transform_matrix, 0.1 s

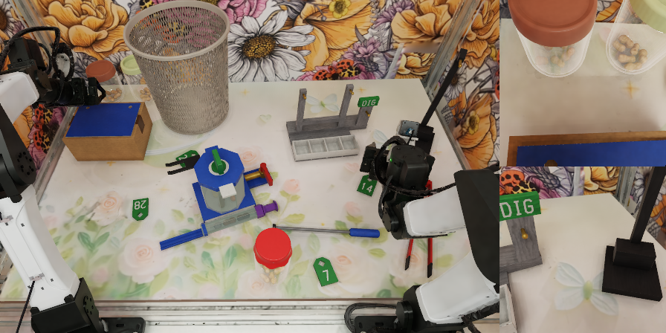R 374 -343 110, 91 -30 -30, -30 -95 5, 95. L 556 431 146, 70 -10 -70, -5 -99 10, 95. Camera -123 -23 721, 60 3 -80, 0 -100 -3
right matrix: 0.300 -0.296 0.907 0.374 -0.048 -0.954 -0.296 -0.343 0.953 0.046 -0.301 0.110; gripper: 0.095
left matrix: 0.710 -0.046 0.703 0.556 0.035 -0.994 -0.101 0.431 0.703 0.096 -0.704 0.146; gripper: 0.095

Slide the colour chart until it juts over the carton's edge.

left matrix: 0.744 -0.066 0.665 0.556 0.034 -0.990 -0.136 0.431 0.668 0.124 -0.734 0.125
